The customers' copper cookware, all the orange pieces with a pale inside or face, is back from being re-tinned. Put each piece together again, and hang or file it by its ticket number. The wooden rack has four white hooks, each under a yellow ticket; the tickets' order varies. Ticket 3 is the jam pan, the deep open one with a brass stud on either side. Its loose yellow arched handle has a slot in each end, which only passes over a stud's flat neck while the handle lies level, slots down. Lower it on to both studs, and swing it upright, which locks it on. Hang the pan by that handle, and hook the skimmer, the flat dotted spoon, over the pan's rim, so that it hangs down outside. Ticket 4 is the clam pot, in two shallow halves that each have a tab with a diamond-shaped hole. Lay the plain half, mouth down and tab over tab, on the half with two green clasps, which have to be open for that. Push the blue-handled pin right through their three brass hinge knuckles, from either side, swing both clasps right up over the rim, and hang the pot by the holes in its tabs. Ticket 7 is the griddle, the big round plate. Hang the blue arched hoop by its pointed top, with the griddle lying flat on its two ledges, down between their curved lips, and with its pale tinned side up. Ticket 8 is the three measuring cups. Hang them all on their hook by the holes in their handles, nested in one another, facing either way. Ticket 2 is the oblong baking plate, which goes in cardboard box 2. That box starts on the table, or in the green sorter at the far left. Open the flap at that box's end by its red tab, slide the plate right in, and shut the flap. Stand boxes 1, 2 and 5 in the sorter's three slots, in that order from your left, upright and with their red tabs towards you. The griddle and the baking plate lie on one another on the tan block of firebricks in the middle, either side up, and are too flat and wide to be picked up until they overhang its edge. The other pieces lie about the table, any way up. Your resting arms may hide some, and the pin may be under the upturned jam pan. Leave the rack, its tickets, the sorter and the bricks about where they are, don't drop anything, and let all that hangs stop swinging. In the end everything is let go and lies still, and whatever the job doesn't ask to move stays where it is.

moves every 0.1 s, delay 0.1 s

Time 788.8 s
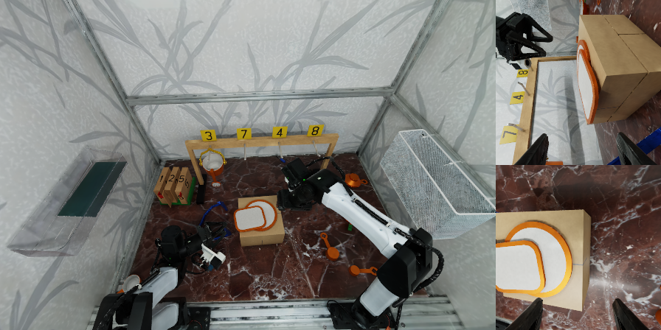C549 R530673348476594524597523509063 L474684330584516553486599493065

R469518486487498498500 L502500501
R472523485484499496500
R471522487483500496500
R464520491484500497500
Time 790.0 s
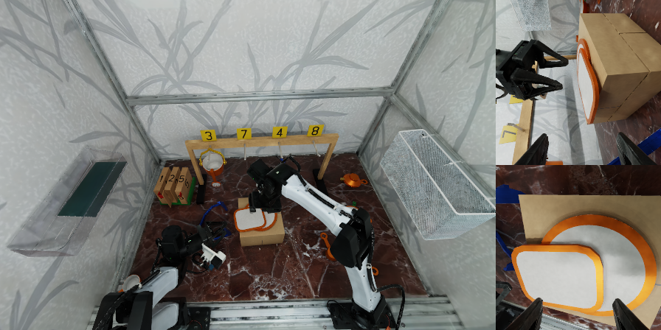C549 R507684345476597501597524510063 L474684330583516553486599493065

R499519494495501497500
R500522494495501497500
R501524493495501497500
R503525492495501497500
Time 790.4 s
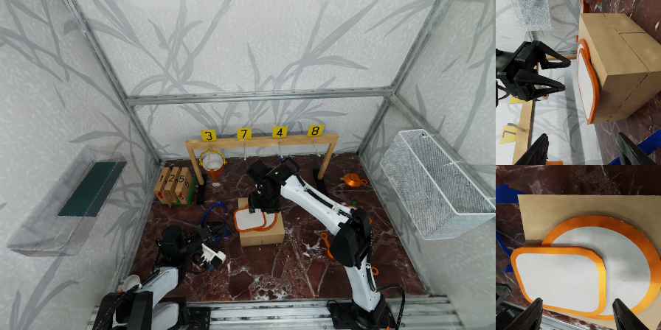C549 R507686345476597501597524510063 L474684330583516553486599493065

R502520493495501497500
R501514494496501498500
R501509495497501498500
R501509494497501498500
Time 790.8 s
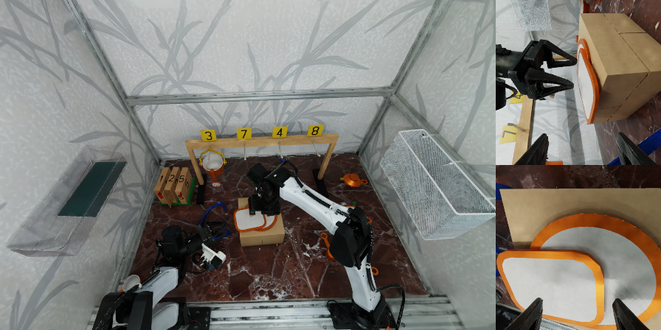C549 R507688345476597500597524510063 L474684330583516553486599493065

R502510494496501498500
R502510493496501497500
R502509493496501497500
R502508494497501498500
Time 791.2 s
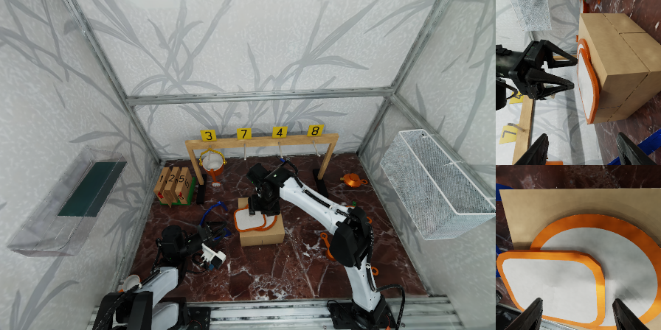C549 R507689345476597500597524509063 L474684330583516553486599493065

R502508495497501498500
R501506497
R500503498
R500503499
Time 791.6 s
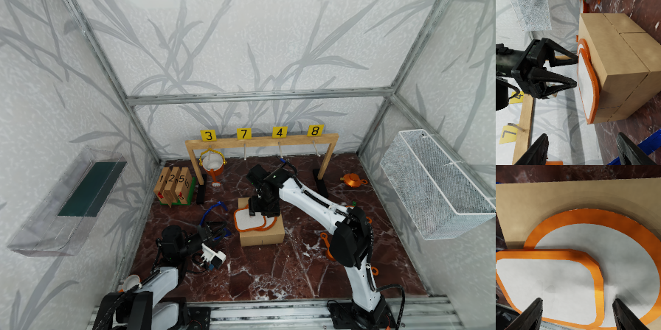C549 R507690344477597498597523508063 L474684330583516553486599493065

R500503499
R500503499
R500503499
R500503499
R500502499
R500502499
R500502499
R500502499
R499505497
R499507495499499499500
R495507495
R492508495
R487508495
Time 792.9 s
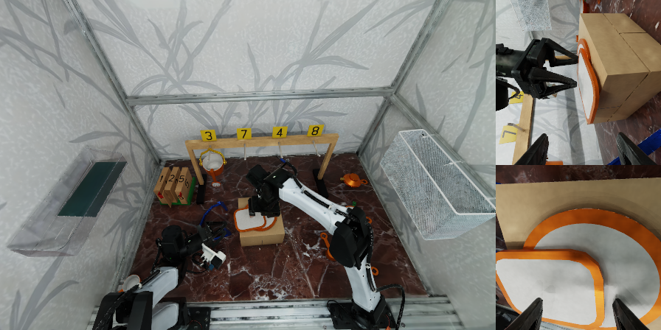C549 R507690344478597499597522508063 L474684331583516553486599493065

R483508495
R486508497
R490508497
R498496496
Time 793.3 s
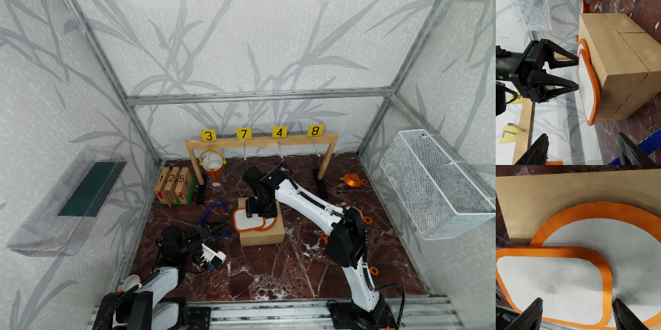C549 R505690343479598498598521508063 L474684331583516553486599493065

R503485494
R508475497
R513465500
R523463507502500503500
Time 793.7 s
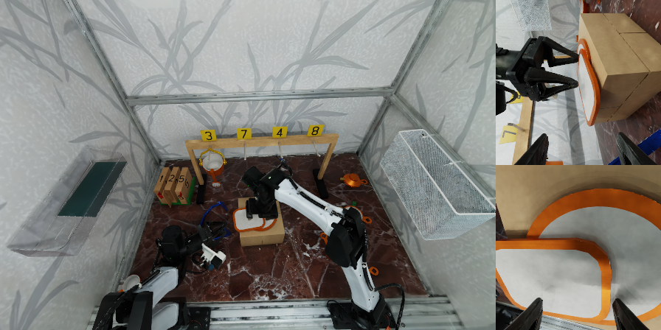C549 R506687341480598495598520507063 L474684331583516553486599493065

R533468510502500502500
R543473510503500502500
R546470508504499502500
R542467504506498504500
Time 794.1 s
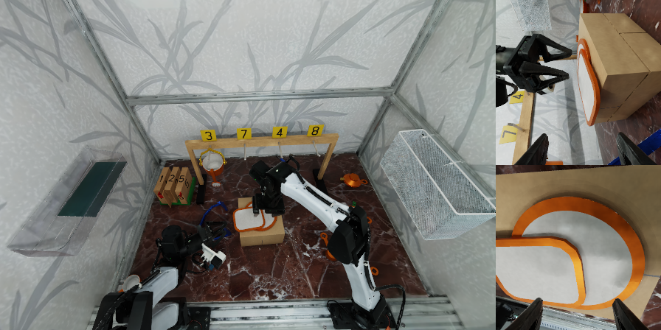C549 R515686343482598491598518504063 L474684331583516553486599493065

R535464504508497505500
R530468503507497505500
R520472503507497504500
R518476503507497504500
